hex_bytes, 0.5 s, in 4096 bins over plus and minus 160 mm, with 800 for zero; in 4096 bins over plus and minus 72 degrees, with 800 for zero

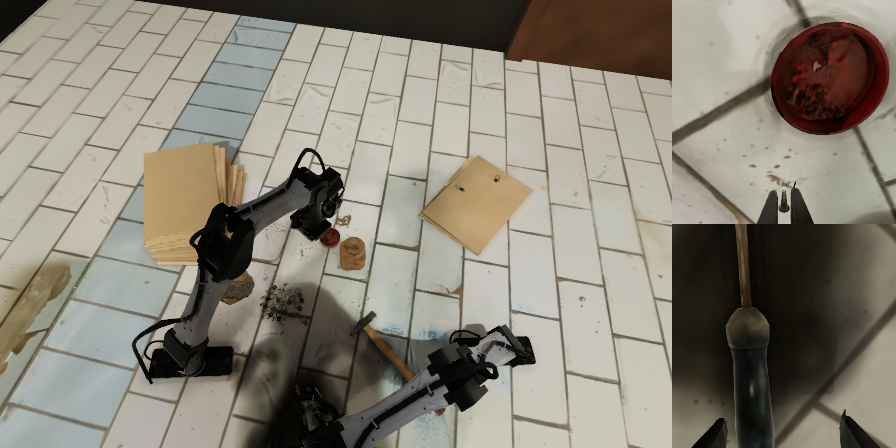R -11 930 14, -5 98 17, 92 -2 39, 60. L -59 938 510, -2 100 -3, 74 -1 -67, 6. Camera 991, 1 86 51, 100 -1 0

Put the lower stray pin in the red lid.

80581380E8038018025939798B29818007EE883FFF
